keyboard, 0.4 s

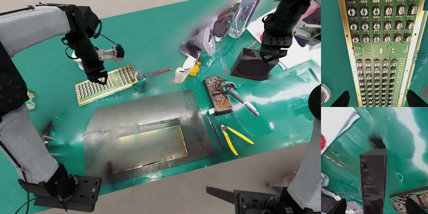R 332 403 378, 24 96 12, -27 18 -94, 79. L -258 503 367, -1 100 -1, 39 -1 -92, 79. Camera 563, -4 91 41, 100 4 0

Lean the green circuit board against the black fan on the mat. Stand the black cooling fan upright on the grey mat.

R> f16 w2 k2 x1 L> a1 f27 x1
